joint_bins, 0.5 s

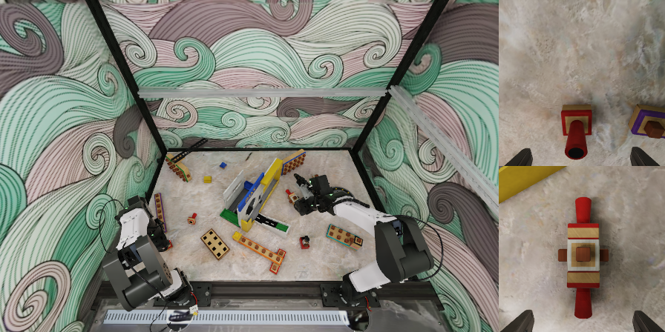R joints 16 89 51 -21 -6 -10, 348 -183 64, 45 24 -86, 47 -88 1, 76. L joints 33 78 48 -59 0 -90, 175 418 65, 1 1 -100, 83 56 1, 75. Camera -116 52 876, 65 1 -76, 0 -100 -1

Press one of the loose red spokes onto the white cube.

128 134 127 135 128 129 200 128 130 122 137 128 128 201
